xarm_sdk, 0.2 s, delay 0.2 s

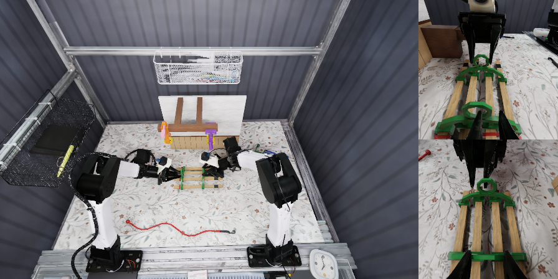R 355 -42 71, 3 82 -57, 100 -3 1, 34. L 342 83 66, -3 -98 -20, -100 3 3, 16. Camera -131 -53 891, 64 -2 -77, -2 -100 0
right.set_servo_cartesian([354.5, -41.8, 71.5, 179.5, -55.5, 88.7])
right.set_gripper_position(312)
left.set_servo_cartesian([341.8, 83.3, 66.2, 171.6, -78.2, -83.5])
left.set_gripper_position(145)

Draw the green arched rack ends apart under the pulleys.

right.set_servo_cartesian([354.6, -41.8, 71.4, 179.5, -55.5, 88.7])
right.set_gripper_position(0)
left.set_servo_cartesian([344.0, 107.9, 69.7, 174.3, -75.5, -85.8])
left.set_gripper_position(0)
